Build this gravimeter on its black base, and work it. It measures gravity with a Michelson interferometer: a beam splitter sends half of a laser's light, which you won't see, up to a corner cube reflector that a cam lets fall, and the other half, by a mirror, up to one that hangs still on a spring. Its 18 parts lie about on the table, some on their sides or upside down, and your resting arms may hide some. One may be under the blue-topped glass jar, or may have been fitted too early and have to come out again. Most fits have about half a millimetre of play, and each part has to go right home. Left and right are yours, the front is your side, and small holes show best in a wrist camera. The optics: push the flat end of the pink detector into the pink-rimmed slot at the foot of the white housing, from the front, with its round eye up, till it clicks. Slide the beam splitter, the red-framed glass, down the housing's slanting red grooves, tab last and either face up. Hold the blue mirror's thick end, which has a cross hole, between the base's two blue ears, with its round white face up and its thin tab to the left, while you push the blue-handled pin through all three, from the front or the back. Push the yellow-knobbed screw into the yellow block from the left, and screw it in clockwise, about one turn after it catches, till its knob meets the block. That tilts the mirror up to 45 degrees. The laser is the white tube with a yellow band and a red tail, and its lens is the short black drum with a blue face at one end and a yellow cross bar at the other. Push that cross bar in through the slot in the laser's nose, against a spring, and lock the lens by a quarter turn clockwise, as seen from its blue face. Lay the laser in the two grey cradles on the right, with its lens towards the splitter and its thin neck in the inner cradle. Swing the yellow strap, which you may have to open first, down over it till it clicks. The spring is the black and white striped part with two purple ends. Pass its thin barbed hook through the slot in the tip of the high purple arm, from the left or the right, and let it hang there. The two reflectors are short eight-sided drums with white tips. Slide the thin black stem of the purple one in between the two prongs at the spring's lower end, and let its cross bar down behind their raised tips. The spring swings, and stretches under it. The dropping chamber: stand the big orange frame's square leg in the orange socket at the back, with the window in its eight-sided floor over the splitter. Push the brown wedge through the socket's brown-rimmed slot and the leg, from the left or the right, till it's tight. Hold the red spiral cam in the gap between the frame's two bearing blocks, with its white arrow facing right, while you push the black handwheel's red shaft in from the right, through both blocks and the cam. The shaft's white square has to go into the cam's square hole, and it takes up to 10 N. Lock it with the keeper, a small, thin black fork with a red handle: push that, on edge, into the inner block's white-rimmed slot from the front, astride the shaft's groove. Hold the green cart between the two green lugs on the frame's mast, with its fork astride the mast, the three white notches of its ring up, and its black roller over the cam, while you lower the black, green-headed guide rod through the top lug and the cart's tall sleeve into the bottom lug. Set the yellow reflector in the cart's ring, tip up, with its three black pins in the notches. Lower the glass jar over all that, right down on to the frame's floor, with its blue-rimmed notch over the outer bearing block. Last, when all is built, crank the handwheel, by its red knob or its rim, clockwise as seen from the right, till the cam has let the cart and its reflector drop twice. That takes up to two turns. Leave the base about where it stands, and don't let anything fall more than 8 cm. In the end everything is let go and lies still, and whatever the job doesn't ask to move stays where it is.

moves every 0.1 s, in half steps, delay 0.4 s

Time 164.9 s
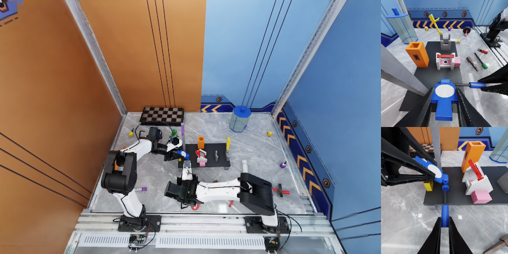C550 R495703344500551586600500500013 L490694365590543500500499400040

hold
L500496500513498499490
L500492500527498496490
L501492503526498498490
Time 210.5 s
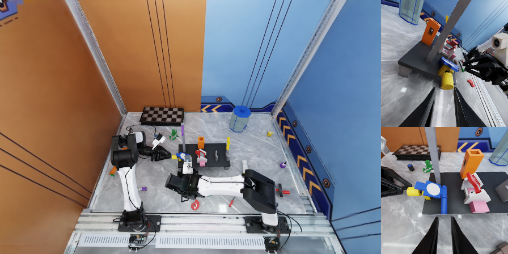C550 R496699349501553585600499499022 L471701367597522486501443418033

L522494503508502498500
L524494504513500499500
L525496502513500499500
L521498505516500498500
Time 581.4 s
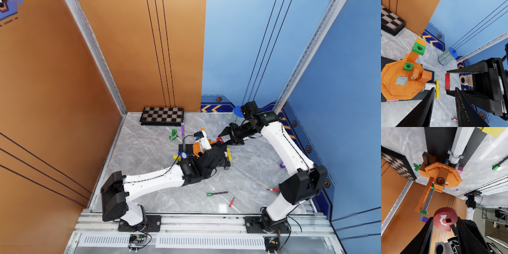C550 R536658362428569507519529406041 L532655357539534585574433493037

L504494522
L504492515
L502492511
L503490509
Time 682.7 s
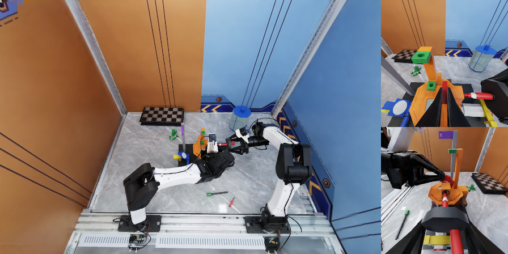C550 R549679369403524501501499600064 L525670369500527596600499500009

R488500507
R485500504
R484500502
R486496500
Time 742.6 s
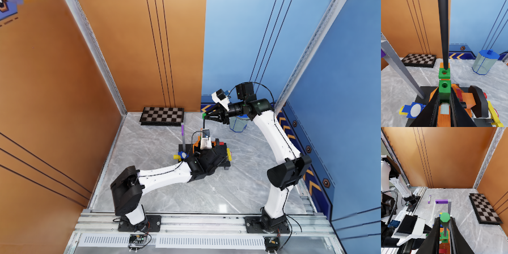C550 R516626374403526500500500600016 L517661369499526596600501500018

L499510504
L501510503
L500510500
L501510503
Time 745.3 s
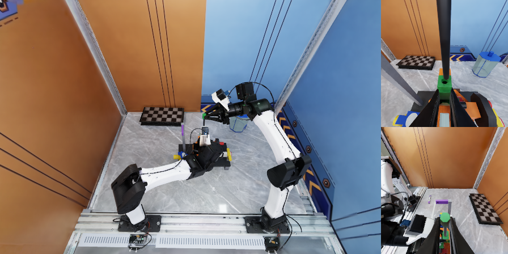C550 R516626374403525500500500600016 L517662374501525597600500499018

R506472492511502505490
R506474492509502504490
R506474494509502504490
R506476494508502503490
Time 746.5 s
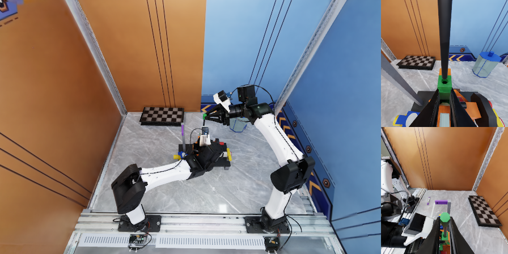C550 R517627374402521501500498600016 L517662374501525597600500499018

R499506502
R499504502
R499504502
R499504502
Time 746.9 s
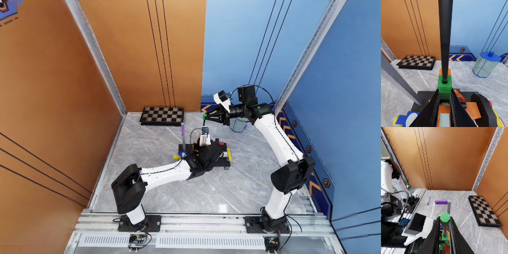C550 R517627374402521501501499600016 L517662374501525597600500499018

R499504502
R499504502
R501504503
R501504503
R499504502
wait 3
R496504502
R493508500500498500490
R493508500
R493508500
R494506501
R496506502
R496504502
R496504502
R496504502
R496504502
R496504502
R497504501
hold
hold
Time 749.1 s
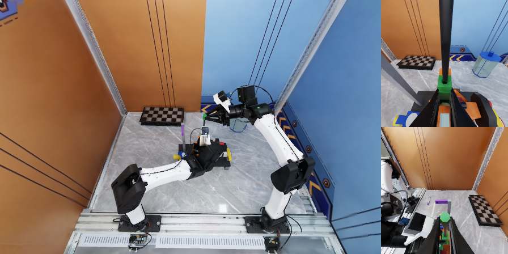C550 R517628374402522501501499600016 L517662374501525597600500499018

hold
hold
R498502499
R498504499
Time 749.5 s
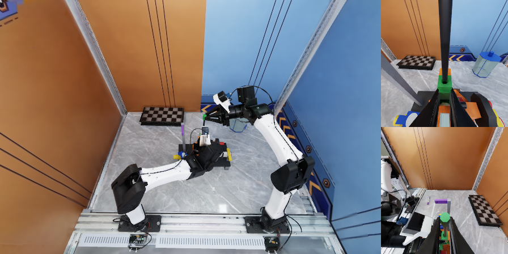C550 R517628374402522501501499600016 L517662374501525597600500499018

R500506500501500498490
R501504498
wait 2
R501506498
R501510498
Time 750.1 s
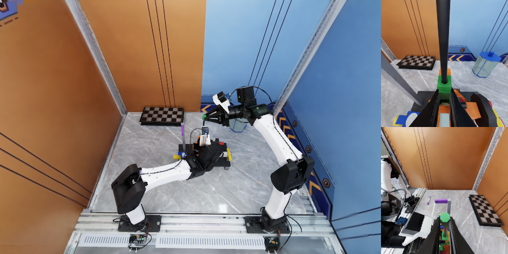C550 R516629374402522500500500600016 L517662374501525597600500499018

R501512498
R501508498
R499502497
R499500497506500499490
R501500496507500500490
R501506496507500500490
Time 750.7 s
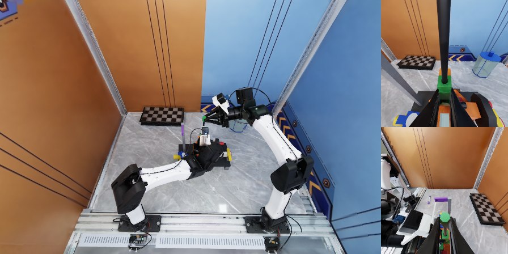C550 R516632374403523500500502600016 L517662374501525597600500499018

R502508497507500500490
R502502494507500500490
R502498494509500501490
R502498494509502501490
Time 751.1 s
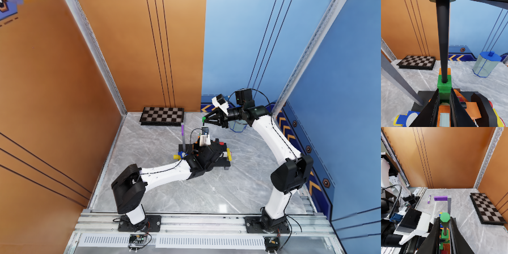C550 R516633374403523500500502600016 L517663374501525597600501499018

R502500494509502501490
R503498495509502501490
R502496494509502501490
R502496494509502501490
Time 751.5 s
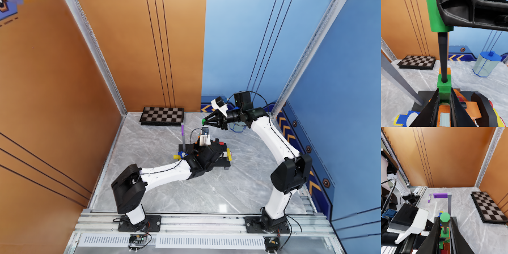C550 R516637375403523499500503600016 L517663374500525597600501499018

R502500497509502501490
R502498497507502500490
R502500497507502500490
R502502497507502500490
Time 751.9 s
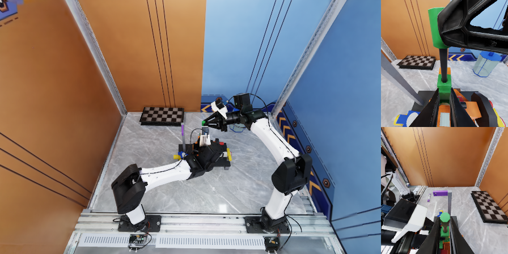C550 R516640374403523499500503600016 L517663374500525597600501499018

R502504497507502500490
R502504497507502500490
R502504497507502500490
R502504497507502500490
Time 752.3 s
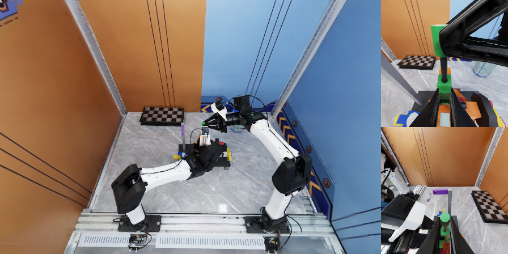C550 R516642374403523499500502600016 L517663374500525597600501499018

R500500500500500500490
R500500500
hold
hold
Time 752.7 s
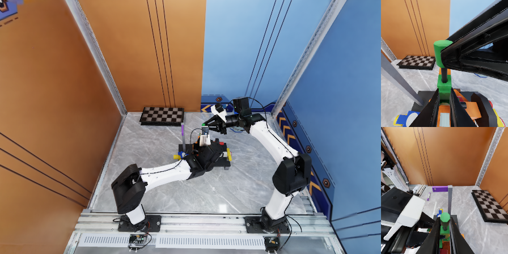C550 R516645374403523499499502600016 L517662374501525597600501499018

R504496501502502501490
R508496503502502504490
R511498502504502505490
R511496502504502505490
R509496501505504503490
R507496500
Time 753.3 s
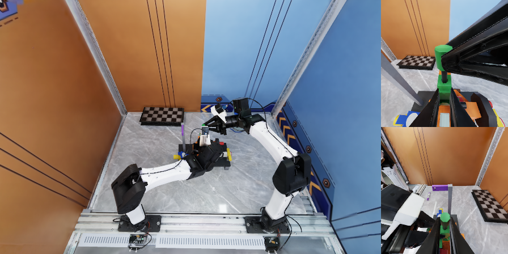C550 R516645374403522499499502600016 L517662374500525597600500499018

R506500502
R506502502
R506504502
R505508503
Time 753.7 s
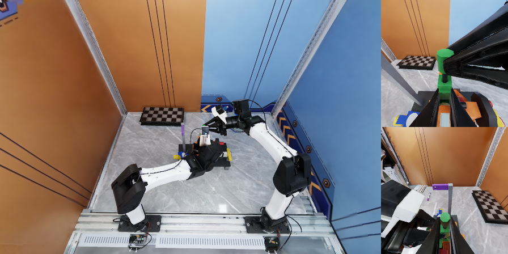C550 R517646374402520498499501600016 L517662374501525597600501499018

R503510502
R502512501501502498490
R502514501
R502516501
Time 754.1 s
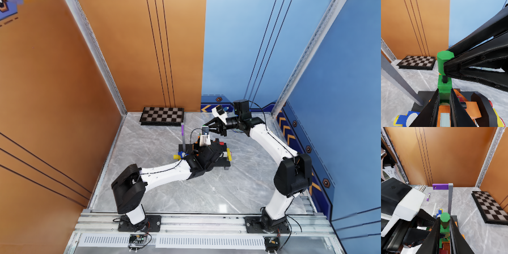C550 R517647374402519499499500600016 L517662374501525597600501499018

R502520501
R502522501
R502524501
R502526501 L500496500
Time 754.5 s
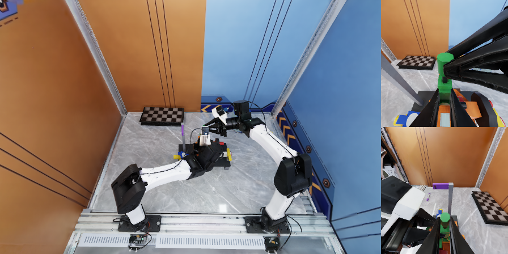C550 R517647374402519498498500600016 L517663374501525597600501499018

R502528501 L500496500
R503532502498504496490 L500496500
R501532503499504494490 L500496500
R501532503497504493490 L500496500
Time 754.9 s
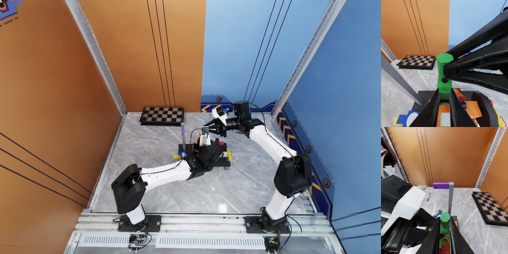C550 R517648374402518498498500600016 L517663374501525597600501499018

R501532503497504493490 L502496501
R501532503497504493490 L500496500
R501532503497504493490 L500496500
R501532503497504493490 L500496500
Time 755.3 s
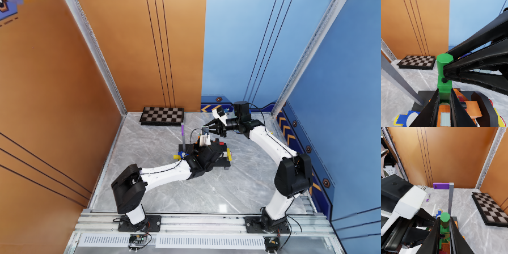C550 R517648374401517498498499600016 L517663374501525597600501499018

R501532503497504493490 L500496500
R501532503497504493490 L500496500
R501532503497504493490 L500496500
R501532503497504493490 L500496500
R501532503497504493490 L500496500
R501532503497504493490 L502496501
R502526504497504493509 L500498500500500500509
R502520504499504494500 L500500500
R503514502499504497500 L500502500
R503508502 L500504500501500503500
R505502503501502498500 L500506500
R506490502 L498510499498500506500
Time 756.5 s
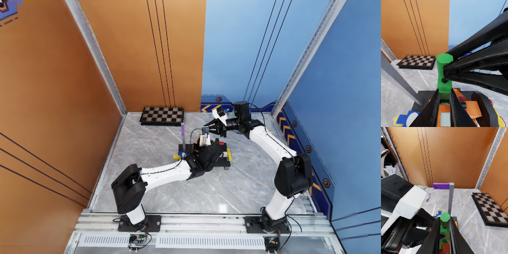C550 R517648374401517498498498600016 L517663374501525597600501499018

R507484500503500502500 L498514499497502508500
R507476500 L497516498496502509500
R507478500 L497516498496502509500
R506474499505500503500 L497520498496502509500
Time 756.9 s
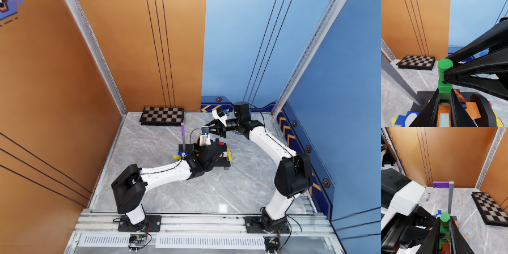C550 R517649374402517498498498600016 L517662374501524597600500499018

R506472499507498504500 L497522498495502511500
R506472499505498503500 L497522498495502511500
R506472499505498503500 L497522498495502511500
R504474498505498503500 L497520498495502511500
R504478498 L497520498496502509500
R502482497 L497518498496502509500
R499486494 L498516499496502507500
R499490494503498502500 L498514499496500507500
R502496497 L498512499496500507500
R501500498 L498510499497502505500
R501504498502500501500 L498510499498500506500
R501508498 L498508499
R501512498 L498508499
R501512498 L498506499
R501514498 L498506499498500503500
R501514498 L498504499
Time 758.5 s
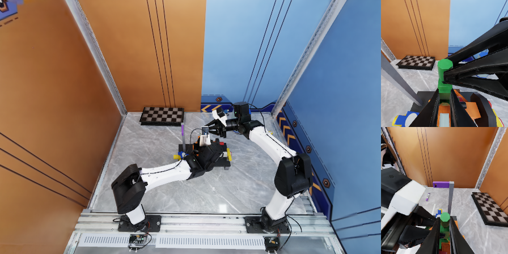C550 R517649374401517498498498600016 L517662374501524597600500499018

R503516499498500499500
R503516499
R503518499
R503518499
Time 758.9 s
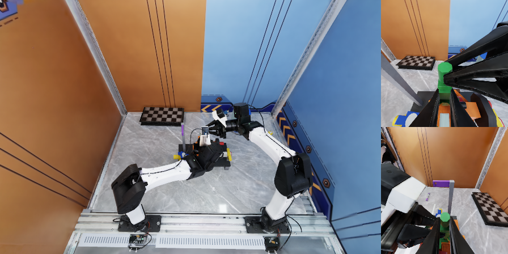C550 R517650374401517498498498600016 L517662374501524597600500499018

R503518499
R503518499
R503518499
R502516501
R502512501
R502510501
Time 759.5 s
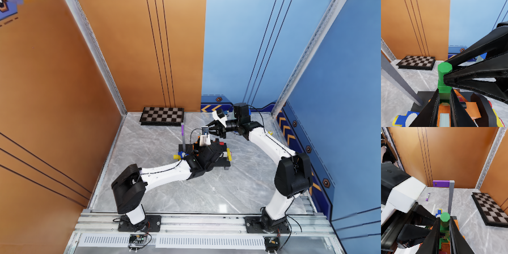C550 R517650374401516498497498600016 L517662374501524597600500499018

R501510503
R501508503
R499508502
R501508503
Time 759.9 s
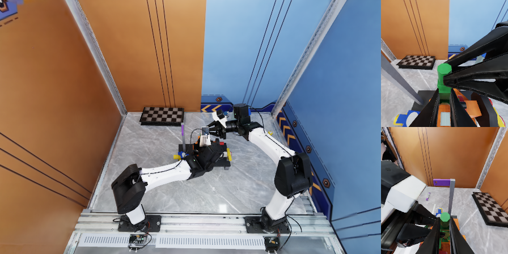C550 R517651373401516498497498600016 L517663373501525597600501499018

R499506502
hold
hold
hold
L499498502501500498514
